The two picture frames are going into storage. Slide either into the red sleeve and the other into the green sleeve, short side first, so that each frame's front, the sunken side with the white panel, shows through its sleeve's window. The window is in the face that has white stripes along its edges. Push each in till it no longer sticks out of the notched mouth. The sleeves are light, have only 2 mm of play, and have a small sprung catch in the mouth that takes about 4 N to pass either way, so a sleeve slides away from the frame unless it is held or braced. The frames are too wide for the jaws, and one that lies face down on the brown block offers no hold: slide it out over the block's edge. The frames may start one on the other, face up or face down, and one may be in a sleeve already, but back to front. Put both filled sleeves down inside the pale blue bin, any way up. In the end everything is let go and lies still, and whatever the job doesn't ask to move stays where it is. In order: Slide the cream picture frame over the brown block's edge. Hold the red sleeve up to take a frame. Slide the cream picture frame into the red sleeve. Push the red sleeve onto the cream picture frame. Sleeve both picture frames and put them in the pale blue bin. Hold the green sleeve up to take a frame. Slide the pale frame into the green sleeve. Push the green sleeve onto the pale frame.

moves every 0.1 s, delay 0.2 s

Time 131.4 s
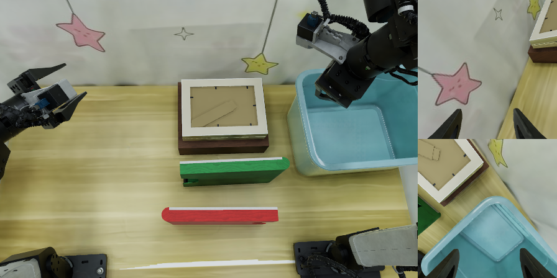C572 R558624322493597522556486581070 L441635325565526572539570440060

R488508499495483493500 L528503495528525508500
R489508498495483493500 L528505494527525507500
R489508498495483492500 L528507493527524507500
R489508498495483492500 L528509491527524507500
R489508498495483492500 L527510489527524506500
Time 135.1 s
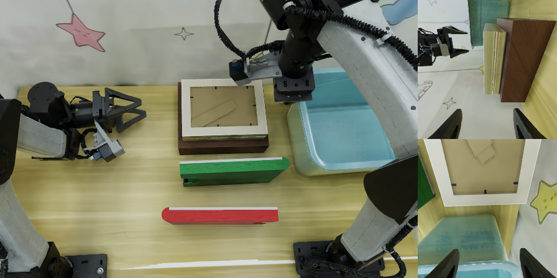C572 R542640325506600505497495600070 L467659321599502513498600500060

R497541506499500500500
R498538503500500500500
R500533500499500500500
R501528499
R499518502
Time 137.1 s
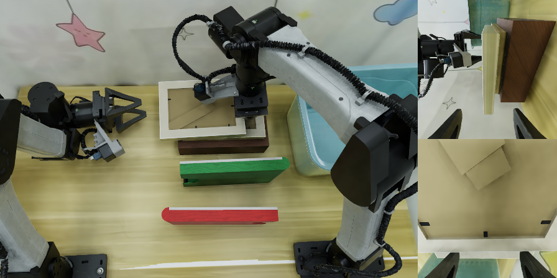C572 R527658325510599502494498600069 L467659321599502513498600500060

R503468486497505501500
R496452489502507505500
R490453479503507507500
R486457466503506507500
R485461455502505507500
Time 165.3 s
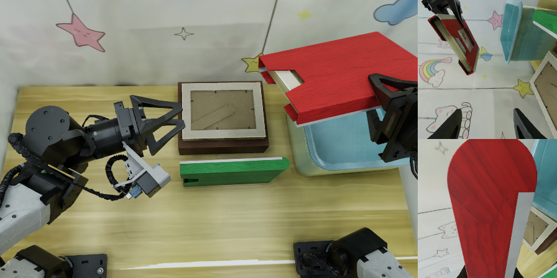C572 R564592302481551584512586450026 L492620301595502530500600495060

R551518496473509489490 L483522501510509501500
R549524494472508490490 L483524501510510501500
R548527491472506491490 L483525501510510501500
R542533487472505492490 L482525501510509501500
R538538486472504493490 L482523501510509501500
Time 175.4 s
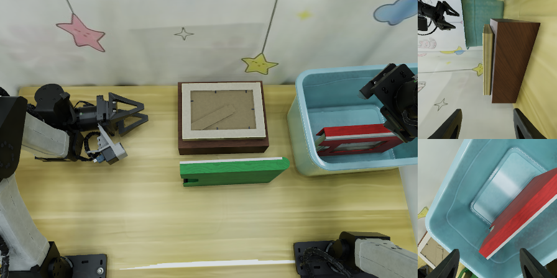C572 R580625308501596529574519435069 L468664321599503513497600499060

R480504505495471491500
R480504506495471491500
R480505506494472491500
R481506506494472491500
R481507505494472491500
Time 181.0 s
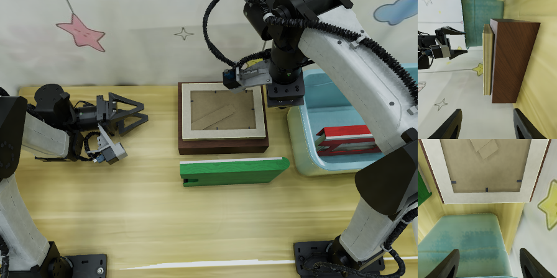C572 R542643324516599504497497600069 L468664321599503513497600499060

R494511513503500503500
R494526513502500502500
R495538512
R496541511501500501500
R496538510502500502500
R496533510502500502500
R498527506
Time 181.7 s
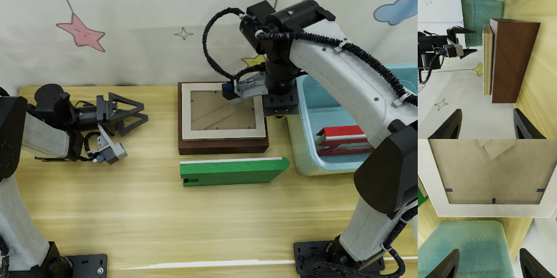C572 R542657323518598499497502600069 L468664321599503513497600499060

R498522506502501502500
R497513508503501502500
R495506510503501503500
R487503509503501502500
R479502508503501502500
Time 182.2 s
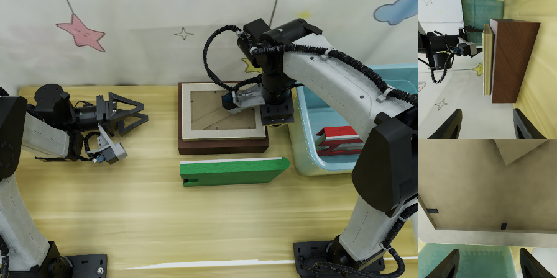C572 R543664322519598497497503600069 L468664321599503513497600499060

R472501508503501502500
R466496508504501503500
R464494505504502503500
R465495502502502503500
R465497501501503503500
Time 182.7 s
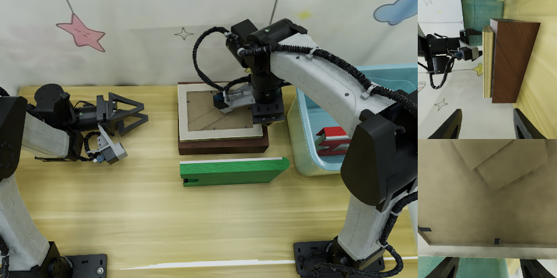C572 R536664324520598500494501600069 L468664321599503513497600499060

R465498500501503503500
R473499500500504504500
R480499499500504504500
R486499499500504504500
R488499500500503504500
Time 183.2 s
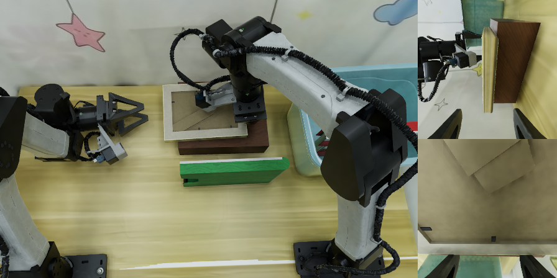C572 R529664324522598501494501600069 L468664321599503513497600499060

R493492494497503502494
R499485488494503500494
R495466490498503504500
R492449494502503508500
R489441480505503512500
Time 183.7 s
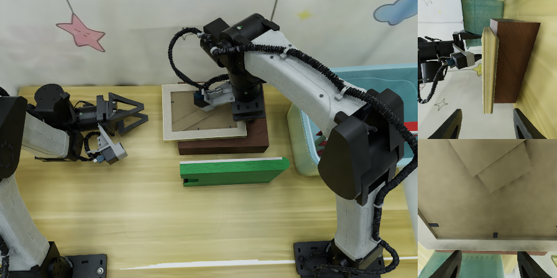C572 R528660323521598498496503600064 L468664321599503513497600499060

R489436462506504514500
R492444448503503513500
R493455445501503512500
R495470449499504510500
R497483463498504507500
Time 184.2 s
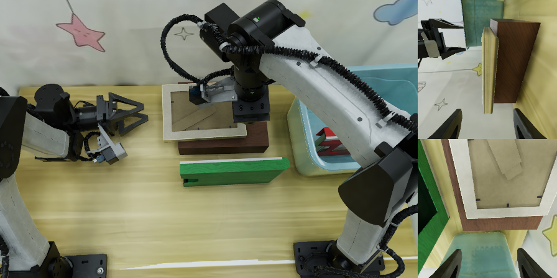C572 R524641310509600504497496600064 L468664321599503513497600499060

R496486464498504507500
R495485466499503507500
R496485464500502507500
R495483468501502508500
R497485473500503507500
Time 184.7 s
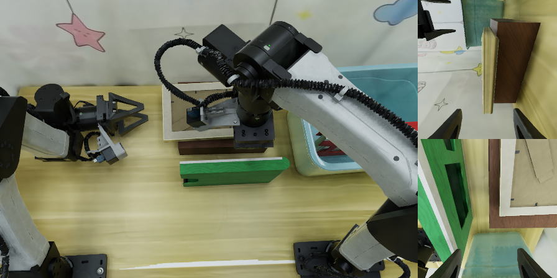C572 R523639298506600501497499600064 L468664321599503513497600499060

R497488479500502506500
R498490481500501505500
R499492483500501505500
R500491484500500505500
R500490485501500505500
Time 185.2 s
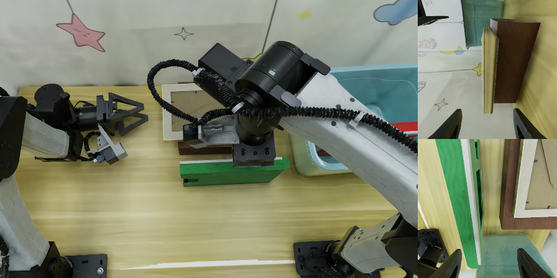C572 R521637291504600501496499600064 L468664321599503513497600499060

R499490486501500505500
R499490485500500505500
R499491489500501505500
R500491491500501505500
R500492493500501504500
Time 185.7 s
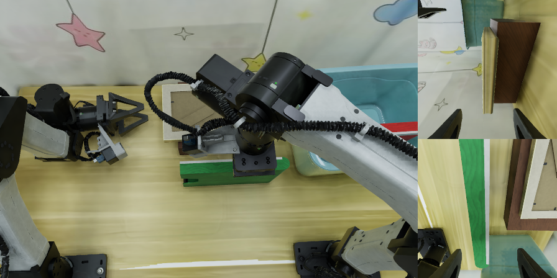C572 R521637288503600501495500600064 L468664321599503513497600499060

R500492493501501504500
R500492494501501504500
R501492494501501504500
R500492496501501504500
R500495497500501503500
R499499499
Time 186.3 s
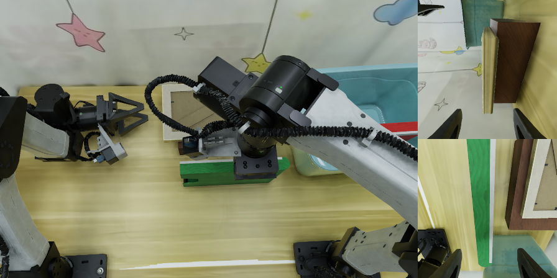C572 R521634286500600502495498600064 L468664321599503513497600499060

hold
hold
hold
hold
hold
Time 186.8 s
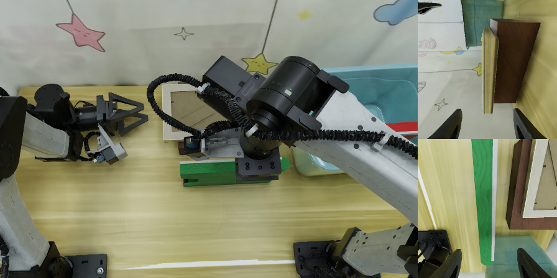C572 R521634286499600501496499600064 L468664321599503513497600499060

hold
R496502503501500501500 L504500501498501500500
R492503505502500503500 L508500501496502500500
R490517505502500503500 L521497505498503500500
R489528506502499504500 L531494508500505500500
R489525505503499504500 L528494509501504500500
R490520505503499504500 L522499508
R490514505504499505500 L515504506
R494515503503499503500 L514506506498499500500
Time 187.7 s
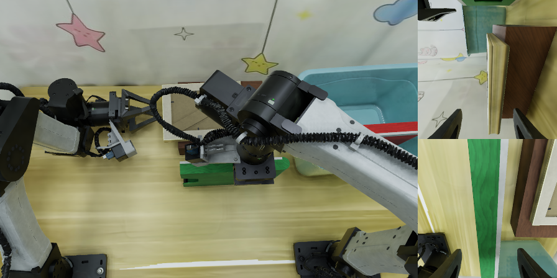C572 R521644285501600499496501600064 L476662321600503506497600501060

R495512503503500503500 L515507505
R493509504503500504500 L513509505
R493507504504500505500 L510510505
R493503504504499505500 L507509505
R494501504503499504500 L507508505499500500500
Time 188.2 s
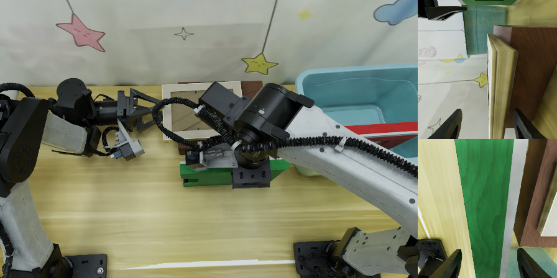C572 R522651285502600498496502600064 L480662321600503506497600500060

R494501503503499503500 L507508505
R496503502502499502500 L508510504
R498505501 L508511503
R497503502 L507510503
R496500503502500502500 L505508504
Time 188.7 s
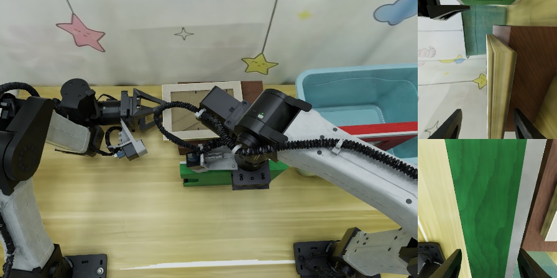C572 R523653284503600498496502600064 L482663321600503505497600500060

R494497503502499503500 L504507504
R494497504503499503500 L504507504
R494497504503499503500 L504507504
R494497504503500503500 L503506503
R495497503502500503500 L502503502
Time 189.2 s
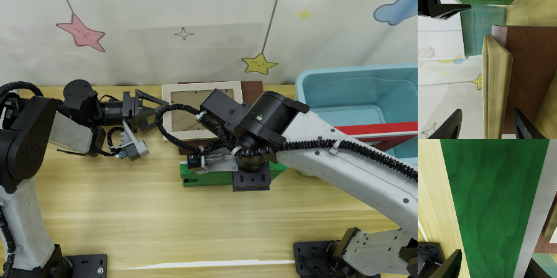C572 R522654284503600498496502600064 L482664322600503506497600500060

R497497502502500502460 L500501501500500500460
R498497502501500501460 L500500500500500500460
R499498501501500501460 L500501500500500500460
R500499501500500500474 L500501500499500500479
R500499501500500500475 L500501499499500500480
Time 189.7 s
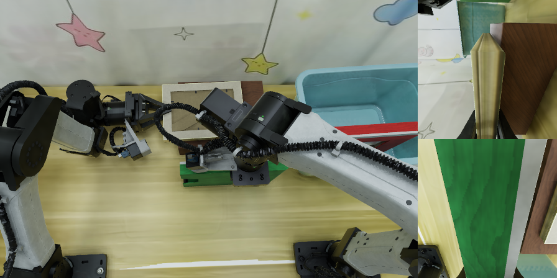C572 R521653285501600499495501600026 L483664322600503506497600500020

R500499500500500500475 L500501499499500500481
L500501499499500500481
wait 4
R504495497499500498490 L500500499497500501490
R509490494497500496490 L500498498495501501490
R506474496499500498490 L498484496489500500490
R502459498501499500490 L496469494483499500490
R497450500506498506490 L490457492477498499490
R495448500509497510490 L485450491476496497490
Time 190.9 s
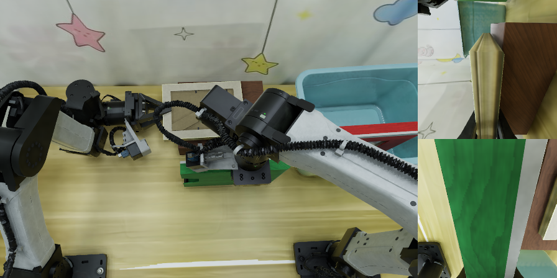C572 R520646285498600501495499600026 L483661322600504507497600491020

R500454497510497511490 L483454492476495496490
R501458498510496511490 L480462494474494496490
R503464501511496511490 L480467494473494496490
R502467503512495511490 L480469494473494495490
R503468506513494512490 L481469493473494495490
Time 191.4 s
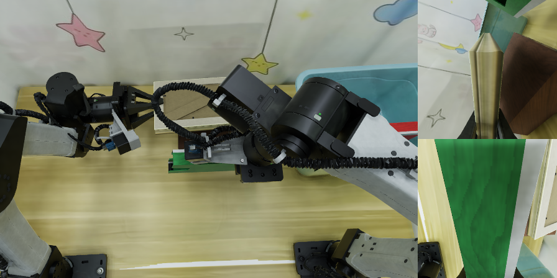C572 R519629285483598513494486599026 L479650320599503511501593462020

R504468509514494513490 L481470493473494494490
R505469514516494514490 L481470492474494494490
R505471518517495514490 L482471491474494494490
R506475520517495514490 L482472491474494494490
R505477520517495513490 L483473490474494493490
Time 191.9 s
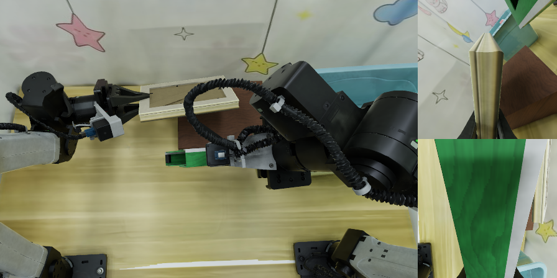C572 R524615285466590528493468595026 L472641317598502518511571430020

R505478520517494514490 L484474489474494493490
R504477520518494514490 L484476488474494493490
R504476520519494515490 L485475488475494492490
R503476521520494515490 L485476488475494492490
R503476521521494515490 L487478487474494492490
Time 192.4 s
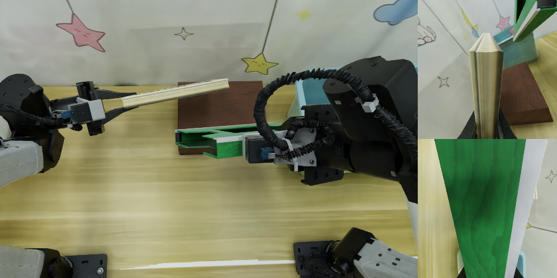C572 R532609289454579542497452588026 L467634314597502523521542411020

R504476522521494514490 L488478487475494492490
R504476522522495514490 L489478485475494491490
R504476523523495513490 L489479485475494491490
R505478523523495513490 L491480484475494491490
R506478523524496512490 L492479484475494491490
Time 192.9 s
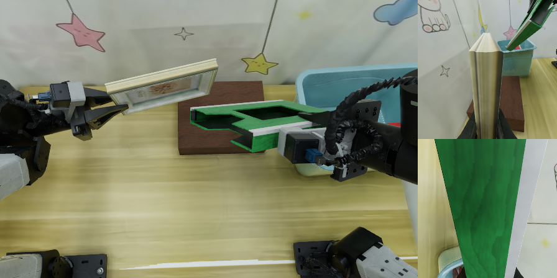C572 R539605293446565554504439579026 L464629311596502529528510405020

R507479523525496511490 L493480483475495490490
R508480522525496510490 L494482483475495490490
R510480523526497510490 L496483482475495490490
R510481523526497509490 L498482481475495490490
R510482522526497507490 L500481479476495489490
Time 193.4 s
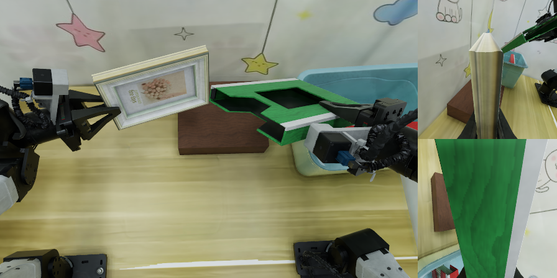C572 R547604298443548567515426566026 L463623305594502533532474409020

R510482521527498506490 L502482479476496489490
R511483520527498505490 L504482478476496488490
R512485519526499505490 L507481478476497488490
R513486519526499503490 L510481476477497488490
R514487518525499502490 L511480477477497488490
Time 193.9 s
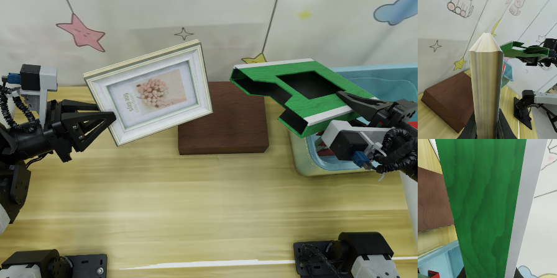C572 R555607303444530577524417550026 L464617299593501538531441425020

R514490517524500502490 L512481477477497487490
R514492516523500501490 L513481477478498487490
R512495513521500501490 L513480478479498487490
R512496511520501501490 L513479478479498486490
R510497509518501501490 L512477480480498486490
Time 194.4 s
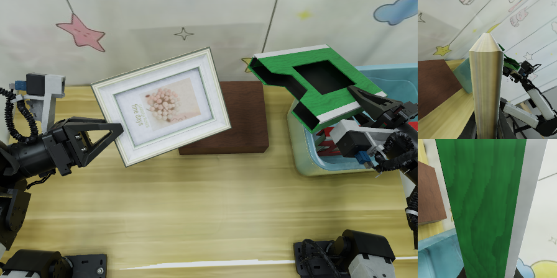C572 R561612309447516583529411536026 L471611290593500537520416449020

R509499507515502501490 L512476481482498486490
R506497505513502500490 L510475484483498486490
R504498503511503500490 L510474487484498486490
R501495502509503500490 L509473492484498486490
R499493501507504500490 L508472495486498486490
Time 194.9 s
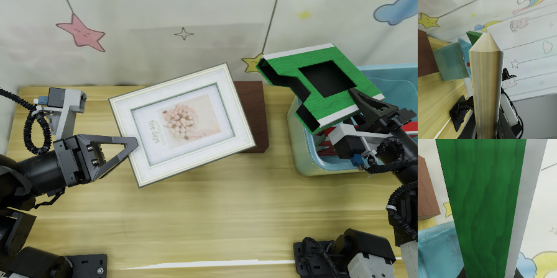C572 R564619310449509585531409528026 L478608283593499535506401484020

R500491502507504500490 L503470497493497488490
R499490502507503500490 L502470499499497491490
R500491502506503500490 L501470499503498493490
R498490501506502500490 L503470498505500493490
R498489500506502500490 L503469496507500494490
